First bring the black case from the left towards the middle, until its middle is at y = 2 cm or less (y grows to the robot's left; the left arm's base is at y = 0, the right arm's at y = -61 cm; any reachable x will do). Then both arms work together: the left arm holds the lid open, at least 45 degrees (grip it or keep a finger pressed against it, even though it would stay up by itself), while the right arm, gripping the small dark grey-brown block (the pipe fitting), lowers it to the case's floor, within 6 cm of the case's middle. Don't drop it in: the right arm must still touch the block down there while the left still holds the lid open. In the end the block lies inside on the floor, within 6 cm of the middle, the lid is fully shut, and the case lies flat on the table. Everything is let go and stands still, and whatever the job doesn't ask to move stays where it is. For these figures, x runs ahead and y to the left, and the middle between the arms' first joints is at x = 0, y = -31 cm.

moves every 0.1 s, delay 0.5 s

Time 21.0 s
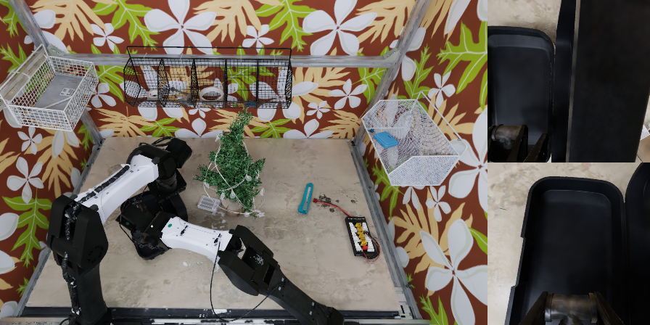C551 R422710350463579549579499561046 L439693370482596522581502559045

R498513503499498502500 L499503499
R499514503 L499503499
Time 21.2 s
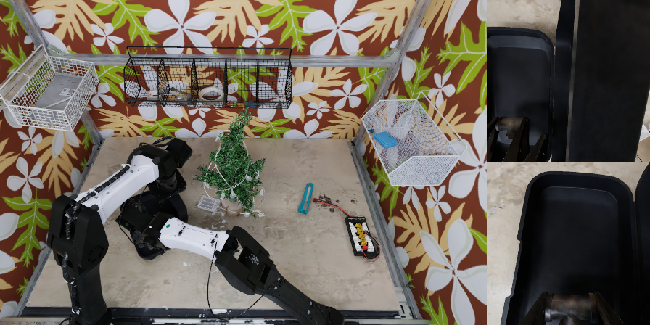C551 R422713350464580549579498561046 L439693370481596523581502559045

R498513503 L499503499
R499516503 L499503499
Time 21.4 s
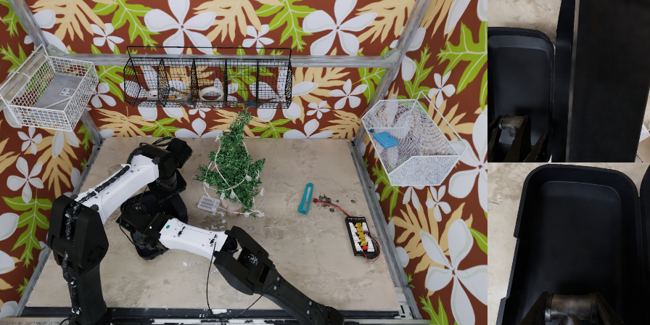C551 R422714350464580549579498562046 L439693370481596523581502559045

R500515502 L499503499
R500514502 L499503498
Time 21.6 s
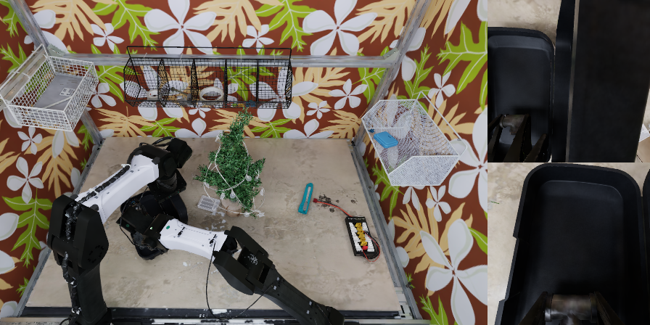C551 R422715350464580549579498562046 L439693370481596523581502559045

R502514502497498499500 L499503499
R503514501497498499500 L499503499
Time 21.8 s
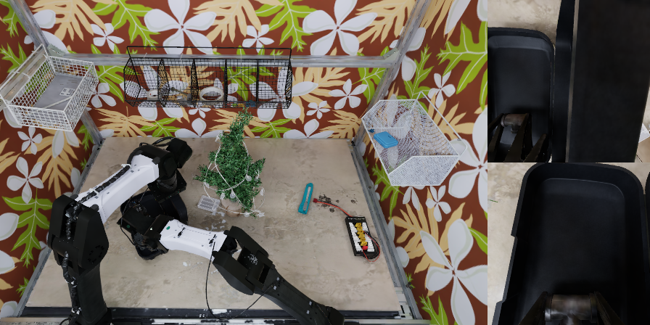C551 R421715350464579549579498562046 L439693371481596523581502559045

R503514501497498499500 L499503499
R503514501497498499500 L499503499
